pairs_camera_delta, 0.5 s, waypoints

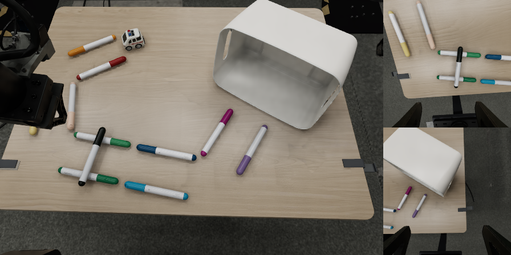R 277 -93 321, 3 -3 100, 100 4 -2, 92. L -242 -21 436, 1 27 96, 99 12 -5, 66. Camera 567, -2 -44 -90

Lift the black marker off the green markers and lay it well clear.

L: position x=+23 y=+71 z=+107 rotation rx=-13.1 ry=+0.9 rz=+3.9 grip=-16
